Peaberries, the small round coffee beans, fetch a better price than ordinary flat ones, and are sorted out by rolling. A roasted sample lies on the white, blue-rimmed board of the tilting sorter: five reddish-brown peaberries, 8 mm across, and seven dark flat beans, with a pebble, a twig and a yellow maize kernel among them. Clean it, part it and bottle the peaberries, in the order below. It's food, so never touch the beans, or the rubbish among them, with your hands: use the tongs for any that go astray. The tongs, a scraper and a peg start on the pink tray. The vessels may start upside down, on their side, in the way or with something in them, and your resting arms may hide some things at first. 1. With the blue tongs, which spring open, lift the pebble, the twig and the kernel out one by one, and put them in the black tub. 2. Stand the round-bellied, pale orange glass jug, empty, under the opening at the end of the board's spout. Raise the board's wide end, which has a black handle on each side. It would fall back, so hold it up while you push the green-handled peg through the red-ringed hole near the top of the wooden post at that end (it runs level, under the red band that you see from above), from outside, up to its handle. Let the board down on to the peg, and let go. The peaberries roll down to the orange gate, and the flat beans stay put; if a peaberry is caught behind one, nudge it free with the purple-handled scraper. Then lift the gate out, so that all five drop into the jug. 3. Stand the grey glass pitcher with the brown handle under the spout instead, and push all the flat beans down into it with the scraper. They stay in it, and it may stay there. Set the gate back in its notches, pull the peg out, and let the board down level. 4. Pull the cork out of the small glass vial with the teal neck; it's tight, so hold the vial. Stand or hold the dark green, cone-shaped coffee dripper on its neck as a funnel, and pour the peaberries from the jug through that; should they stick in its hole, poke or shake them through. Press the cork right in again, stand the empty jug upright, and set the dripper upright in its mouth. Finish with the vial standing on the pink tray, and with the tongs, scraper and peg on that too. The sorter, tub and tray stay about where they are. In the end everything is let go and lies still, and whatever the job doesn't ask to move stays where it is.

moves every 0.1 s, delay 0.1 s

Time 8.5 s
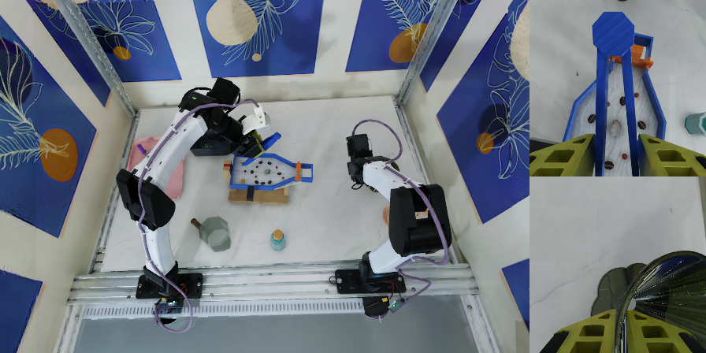C559 R575716383542577547590457491005 L489673374568574499508491401025

R497503507 L534526502509513486500
R498503506 L521515506507507489500
R498503505 L516504506506505490500
R498503504 L514494505506504491500
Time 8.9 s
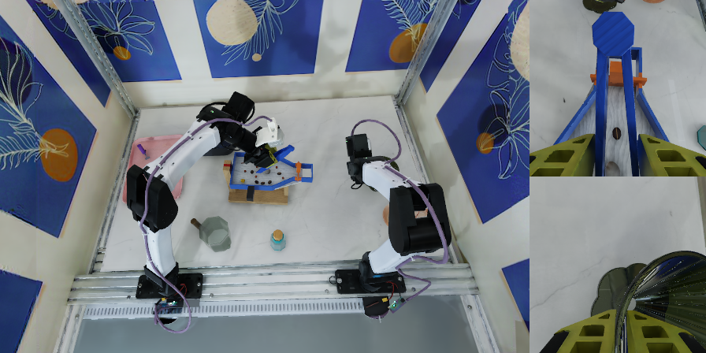C559 R575716384543577548589456491005 L496682372572570495497495400025

R498503504 L512494503504504492500
R498503503 L510495501503504493500
R498503502 L510496500502504493500
R498503501 L508497500502503494500
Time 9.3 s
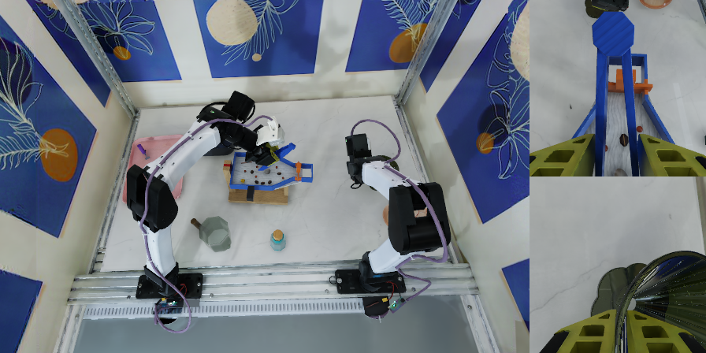C559 R575716385543576549589455491005 L498681373574567496496499400025

R498503501 L506498500501502496500
R498503501 L504498500501502497500
R498503501 L502498500
R498503501
